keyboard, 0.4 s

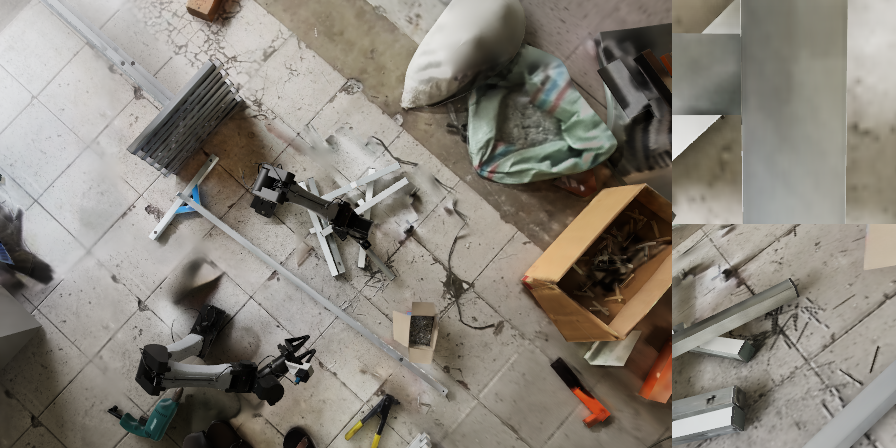R -103 1165 -337, 79 39 48, 30 43 -85, 60. L 37 1336 53, 14 98 -16, -75 0 -66, 62. Camera 1392, -1 100 5, 100 1 0

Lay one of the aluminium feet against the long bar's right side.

R> x1 L> d1 f1 w1 x40
